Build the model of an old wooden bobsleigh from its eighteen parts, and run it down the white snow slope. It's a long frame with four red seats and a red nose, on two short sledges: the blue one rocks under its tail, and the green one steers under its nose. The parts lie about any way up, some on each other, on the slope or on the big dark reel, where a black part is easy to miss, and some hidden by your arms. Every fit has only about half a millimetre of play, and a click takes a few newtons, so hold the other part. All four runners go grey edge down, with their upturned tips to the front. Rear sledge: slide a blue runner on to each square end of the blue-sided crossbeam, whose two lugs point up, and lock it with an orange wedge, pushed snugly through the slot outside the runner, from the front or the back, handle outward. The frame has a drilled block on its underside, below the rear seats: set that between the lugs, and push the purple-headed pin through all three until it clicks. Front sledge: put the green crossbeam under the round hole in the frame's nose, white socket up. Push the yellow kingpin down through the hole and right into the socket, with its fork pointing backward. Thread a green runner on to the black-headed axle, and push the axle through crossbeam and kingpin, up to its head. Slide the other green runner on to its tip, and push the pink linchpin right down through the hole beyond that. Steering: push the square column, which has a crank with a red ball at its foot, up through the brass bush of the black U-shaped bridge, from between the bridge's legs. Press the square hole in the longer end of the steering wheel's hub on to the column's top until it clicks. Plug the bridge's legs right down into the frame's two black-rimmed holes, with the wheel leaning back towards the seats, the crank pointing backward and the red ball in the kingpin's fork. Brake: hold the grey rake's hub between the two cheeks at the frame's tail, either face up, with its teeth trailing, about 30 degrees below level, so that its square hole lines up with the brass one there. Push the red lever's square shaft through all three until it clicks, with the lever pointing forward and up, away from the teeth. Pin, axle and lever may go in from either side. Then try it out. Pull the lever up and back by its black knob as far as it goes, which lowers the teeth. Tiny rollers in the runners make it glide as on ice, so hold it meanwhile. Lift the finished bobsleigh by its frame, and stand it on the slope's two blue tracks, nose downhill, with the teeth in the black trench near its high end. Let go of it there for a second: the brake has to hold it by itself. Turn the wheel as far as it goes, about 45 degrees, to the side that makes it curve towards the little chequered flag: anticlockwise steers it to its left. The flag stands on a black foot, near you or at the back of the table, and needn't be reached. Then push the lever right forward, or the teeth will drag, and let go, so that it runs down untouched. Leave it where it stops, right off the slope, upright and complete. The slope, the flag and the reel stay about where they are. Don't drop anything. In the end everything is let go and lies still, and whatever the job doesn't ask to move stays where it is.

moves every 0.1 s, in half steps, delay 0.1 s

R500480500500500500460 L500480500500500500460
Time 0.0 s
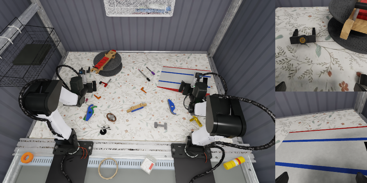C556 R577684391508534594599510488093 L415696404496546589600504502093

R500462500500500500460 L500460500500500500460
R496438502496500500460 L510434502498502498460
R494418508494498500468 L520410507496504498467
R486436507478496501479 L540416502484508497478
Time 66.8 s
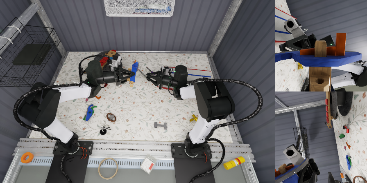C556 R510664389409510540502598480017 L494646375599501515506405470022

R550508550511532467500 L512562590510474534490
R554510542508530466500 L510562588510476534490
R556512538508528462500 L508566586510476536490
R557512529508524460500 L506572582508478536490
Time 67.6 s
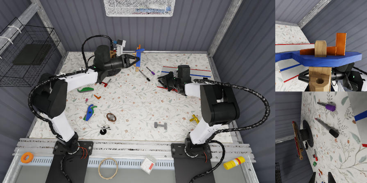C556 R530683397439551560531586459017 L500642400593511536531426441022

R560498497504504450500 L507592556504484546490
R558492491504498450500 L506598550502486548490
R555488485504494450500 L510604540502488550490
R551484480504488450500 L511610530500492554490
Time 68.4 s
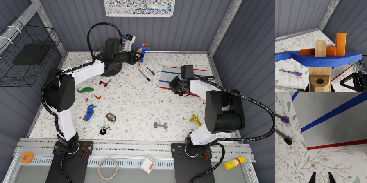C556 R548691386470581550566556449017 L504647412584528546554457428022

R523454473508462458500 L507642472489508565490
R515450475510458461500 L502648456487512565490
R511446477510456463500 L497650444485514565490
R503442484513454467500 L493650434483516565490
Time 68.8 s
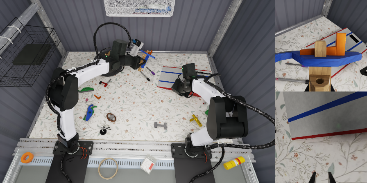C556 R554688378482589542584536460017 L509657408578546543557477421022

R499440486515452469500 L489648426481518565490
R492450498515464479500 L481626443478512553490
R488450497515462483500 L477624437478514553490
R486448497515460483500 L473624431478516555490
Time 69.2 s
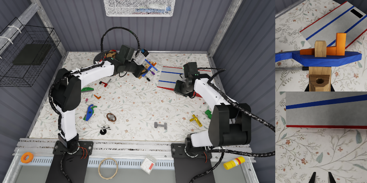C556 R556684373488591539594523476017 L511667400571561535552490415022

R486442493517454481500 L468630417479520559490
R484436493519452479500 L468634405477524561490
R484440491519452481500 L460632402477526563490
R483444489517454481500 L452630406477526563490
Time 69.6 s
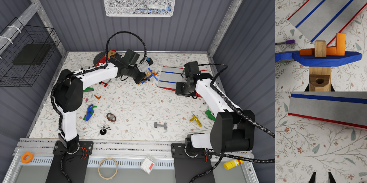C556 R556679368490592537599513494017 L511674390562573527541499409022

R486456499515464487500 L451614426478516553490
R484458503514468489500 L447608432478514549490
R486460505514470491500 L447604436478512545490
R484460507516474493500 L447602438478510543490
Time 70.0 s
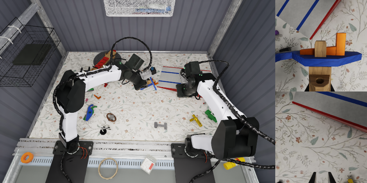C556 R557676364492593535599505510017 L510681383554582520530504405022

R482460511518478497500 L449606442478506541490
R483464515518482499500 L448610446476504539490
R483466521516486501500 L446612450476500537490
R481468523516488501500 L446612450476498537490
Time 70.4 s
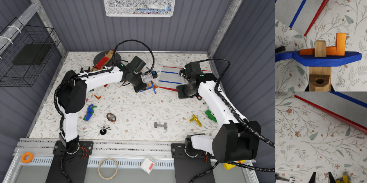C556 R557674362493594535599501517017 L510684380550584518523507403022

R481468523516488503500 L448604452476498535490
R481470525516490503500 L452598456477498531490
R481470525516492505500 L452598458477496529490
R481470527518492505500 L452600460477494529490
